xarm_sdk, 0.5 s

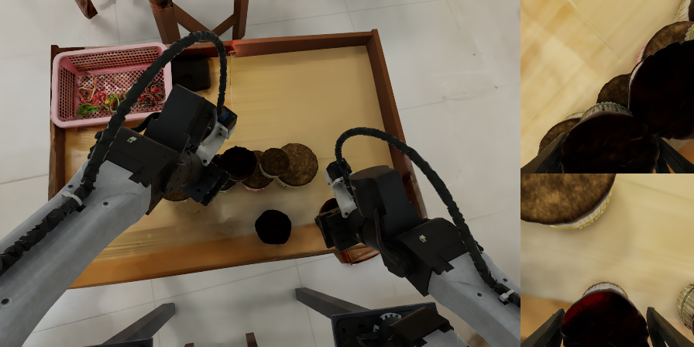R 228 -196 33, 32 10 -94, 29 -96 0, 74. L 326 59 74, 23 -22 -95, -68 -73 0, 77. Camera 159 21 636, 26 -12 -96, -10 -99 10
right.set_servo_cartesian([227.9, -195.9, 33.4, -179.9, -19.8, 17.1])
right.set_gripper_position(679)
left.set_servo_cartesian([326.5, 58.5, 74.0, 179.8, -18.2, -43.0])
left.set_gripper_position(702)

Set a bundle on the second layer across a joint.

right.set_servo_cartesian([227.1, -195.8, 30.3, -180.0, -19.2, 17.7])
right.set_gripper_position(685)
left.set_servo_cartesian([325.6, 58.6, 82.1, 180.1, -18.8, -43.1])
left.set_gripper_position(715)
